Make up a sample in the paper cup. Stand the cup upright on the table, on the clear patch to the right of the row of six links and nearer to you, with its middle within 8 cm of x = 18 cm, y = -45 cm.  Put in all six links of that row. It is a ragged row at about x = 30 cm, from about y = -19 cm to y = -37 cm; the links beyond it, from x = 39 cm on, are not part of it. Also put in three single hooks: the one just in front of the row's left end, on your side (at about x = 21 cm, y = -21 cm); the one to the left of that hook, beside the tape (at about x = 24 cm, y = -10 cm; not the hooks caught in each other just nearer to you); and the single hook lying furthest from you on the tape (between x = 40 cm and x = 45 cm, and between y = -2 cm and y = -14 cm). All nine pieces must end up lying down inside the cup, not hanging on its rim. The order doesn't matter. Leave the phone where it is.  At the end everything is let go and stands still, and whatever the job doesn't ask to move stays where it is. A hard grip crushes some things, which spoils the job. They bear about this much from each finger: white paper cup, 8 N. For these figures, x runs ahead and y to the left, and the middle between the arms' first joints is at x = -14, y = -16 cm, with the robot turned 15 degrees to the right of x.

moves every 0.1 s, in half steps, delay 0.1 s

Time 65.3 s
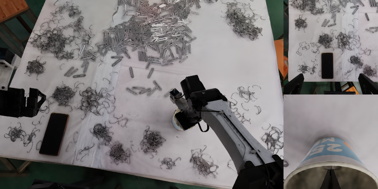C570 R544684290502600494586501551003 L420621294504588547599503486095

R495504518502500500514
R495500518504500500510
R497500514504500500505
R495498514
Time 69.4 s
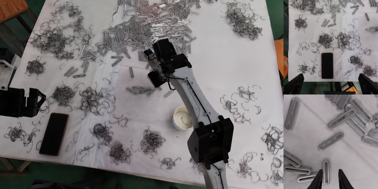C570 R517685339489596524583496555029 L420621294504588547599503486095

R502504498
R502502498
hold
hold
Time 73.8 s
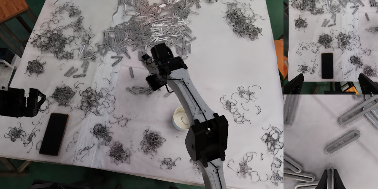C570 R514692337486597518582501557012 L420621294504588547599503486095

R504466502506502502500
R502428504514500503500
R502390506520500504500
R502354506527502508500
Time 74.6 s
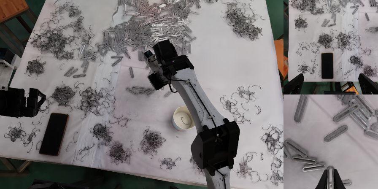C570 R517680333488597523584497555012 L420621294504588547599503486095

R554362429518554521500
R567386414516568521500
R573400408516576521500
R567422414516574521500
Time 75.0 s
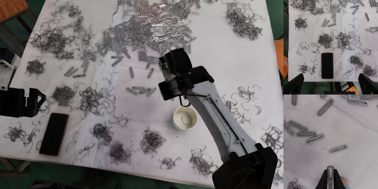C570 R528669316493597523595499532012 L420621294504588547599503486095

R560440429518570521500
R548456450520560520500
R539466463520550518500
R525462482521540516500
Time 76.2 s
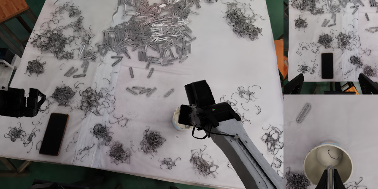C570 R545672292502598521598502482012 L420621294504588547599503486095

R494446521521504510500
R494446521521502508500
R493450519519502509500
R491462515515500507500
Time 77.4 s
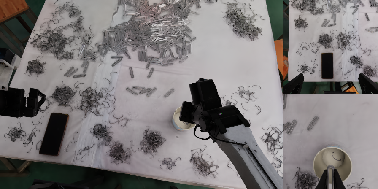C570 R544665295498595531598508481012 L420621294504588547599503486095

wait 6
R502520500494500498500
R502538500490500497500
R502562500482500495500
R502578500475500494500
R502578500475500494500
R502572500479500494500
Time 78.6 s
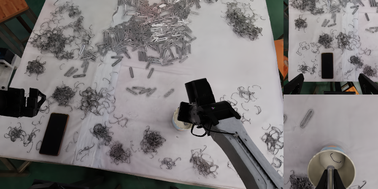C570 R544674295500598522598504480012 L420621294504588547599503486095

R502556498484500495500
R502544498488500497500
R502530500492500497500
R502522498492500499500
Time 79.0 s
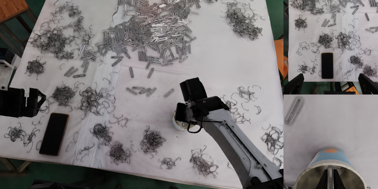C570 R544682295502599514598501480012 L420621294504588547599503486095

R502516498494500498514
R504514496496500498507
R503514492
R503514492
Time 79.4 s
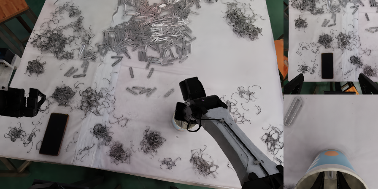C570 R544682296502599514598501480021 L420621294504588547599503486095

R503514492494500498500
R503514490494500498500
R503514490494500498500
R503492492500500500500
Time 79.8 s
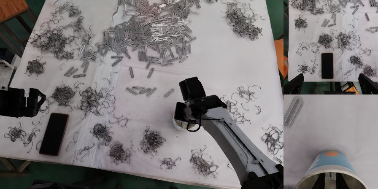C570 R544683296502599513598501480020 L420621294504588547599503486095

R503470492508500501500
R503432492518500505500
R503398492529500506500
R498384506533504509500
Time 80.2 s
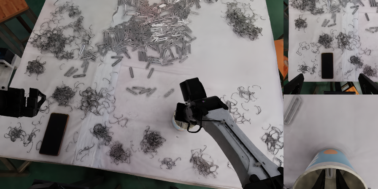C570 R544680295502599516598502480020 L420621294504588547599503486095

R493392513527508510500
R486434525511518509500
R479458542501526510500
R471482561491538511500
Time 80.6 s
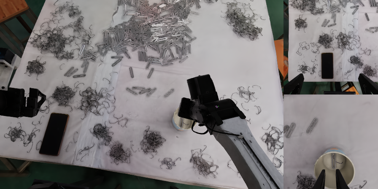C570 R543665299498596529597509476020 L420621294504588547599503486095

R465508565481546514500
R457532568473554516517
R453544566471560518517
R455552558471560518510
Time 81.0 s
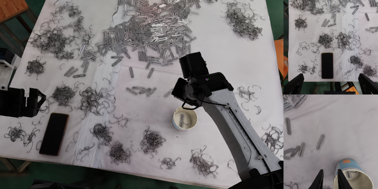C570 R538667314498597524588513455031 L420621294504588547599503486095

R458558546469558517500
R466560523471548512500
R471560508471538508500
R481554488474526504500
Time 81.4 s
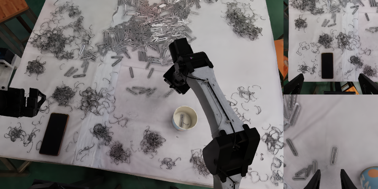C570 R533677325495599514572513432036 L420621294504588547599503486095

R486544481478516502500
R490532477484508499500
R491522483488504499500
R491516487492502499500
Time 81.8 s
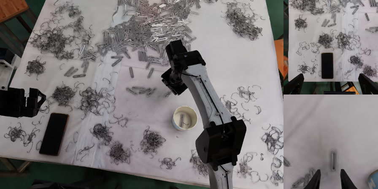C570 R532684325495600506565508425036 L420621294504588547599503486095

R491514489492500499500
R491512487494500498500
R491508489494500498500
R491506489
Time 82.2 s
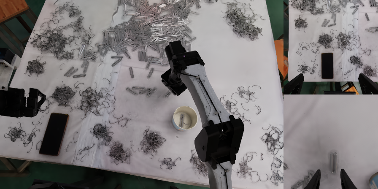C570 R532685325495600505565507424036 L420621294504588547599503486095

R491506489
R491506489
R491504487
R491504489
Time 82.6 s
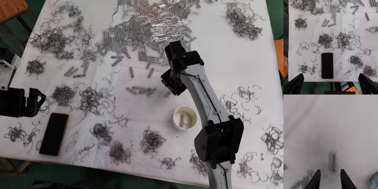C570 R532686325496600504565506424036 L420621294504588547599503486095

R493502493
R498502496
hold
hold
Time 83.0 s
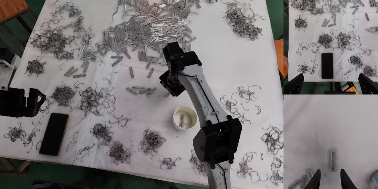C570 R530686323496600502565504424036 L420621294504588547599503486095

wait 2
R502512500498500500500
R504524498
R504532498496500498500
R504536496494500498500
R504534498
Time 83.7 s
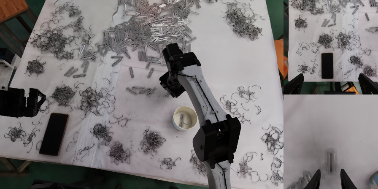C570 R531688322496600500565502424036 L420621294504588547599503486095

R504530498
R502522500498500500500
R502518500
R502512502
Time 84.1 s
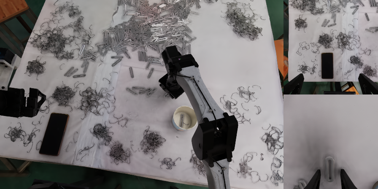C570 R531692322497600498565501424036 L420621294504588547599503486095

R502510502
R502508502
R502508502
R502508502
R502508502
R502508502
R502508500
R502508500
R502508498
R502508498
R500508498
R500508498
R500508498498500498495
R500508498498500498495
R500508498498500500494
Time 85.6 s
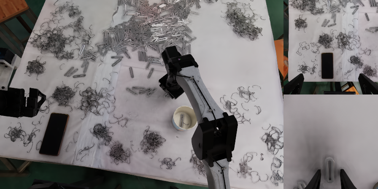C570 R531692322497600498565501424034 L420621294504588547599503486095

R502508498498500500494
R502508498498500500494
R500508498498500498494
R500508498498500498494
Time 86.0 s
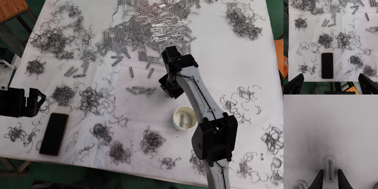C570 R531692322497600498565501424026 L420621294504588547599503486095

R500508498498500498494
R502508498498500498494
R502508498498500498494
R502508498498500498494
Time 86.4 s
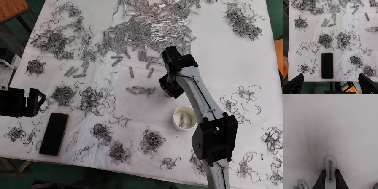C570 R531692322497600498565501424018 L420621294504588547599503486095

R502506498498500498494
R504506498498500498495
R504508498498500498495
R504506498498500498495
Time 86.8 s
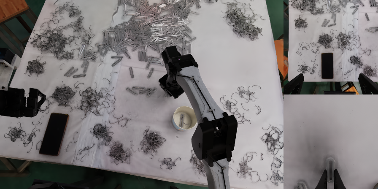C570 R531692322497600498565501424013 L420621294504588547599503486095

R502506498498500498495
R502488498502500500507
R500470500506500502500
R500432502514500503500
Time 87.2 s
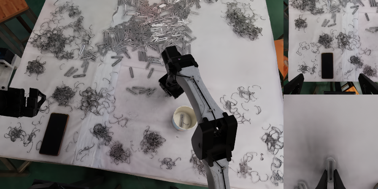C570 R531692322497600498565501424012 L420621294504588547599503486095

R500396504522500504500
R501356508531498508500
R499316512539498509500
R506296498541486509500
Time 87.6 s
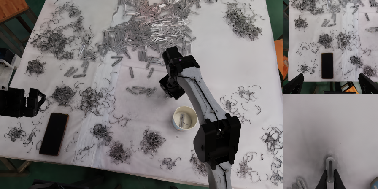C570 R531689321496600500565503424012 L420621294504588547599503486095

R514300473537476505500
R529342433526462500500
R539382409520452494500
R544426398515448493500
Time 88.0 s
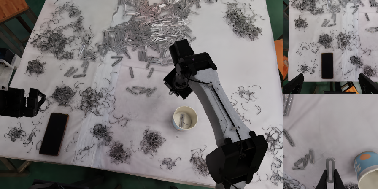C570 R533670315494599509573511433012 L420621294504588547599503486095

R543448408520446494500
R533458433524452496500
R526460452526458498500
R516458477526466500500
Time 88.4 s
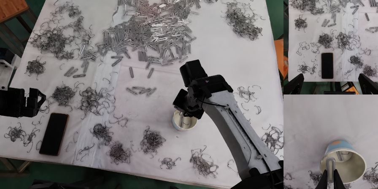C570 R540671296496600504587505451012 L420621294504588547599503486095

R513456485526472500500
R510452495524478502500
R508452497524484502500
R506448502522488502500
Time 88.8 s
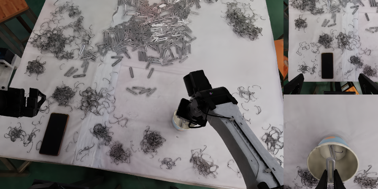C570 R543673291496600505593505463012 L420621294504588547599503486095

R504448502522490502500
R502446506520494502500
R503446508520496502500
R503446510520498502500
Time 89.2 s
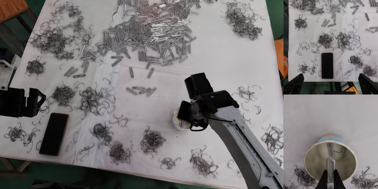C570 R543673290496600506594506466012 L420621294504588547599503486095

R503446510520498502500
R503446508518498503500
R503448508518498503500
R502460506514500501500
